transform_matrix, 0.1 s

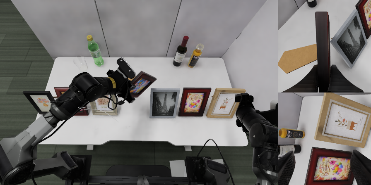R 229 -393 292, 69 -25 -68, -73 -23 -65, 71. L 290 39 329, 44 -45 -78, -77 -63 -8, 14. Camera 3 -5 848, 44 2 -90, 3 -100 -1
right matrix: -0.006 -0.726 0.688 0.229 -0.941 -0.228 -0.248 -0.393 0.337 -0.649 -0.682 0.292; gripper: 0.071
left matrix: 0.450 -0.775 0.444 0.290 -0.637 -0.627 -0.448 0.039 0.626 -0.082 -0.776 0.329; gripper: 0.014

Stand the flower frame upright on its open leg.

right gripper: 0.072
left matrix: 0.274 -0.852 0.446 0.258 -0.757 -0.477 -0.447 0.058 0.593 -0.216 -0.775 0.347; gripper: 0.000
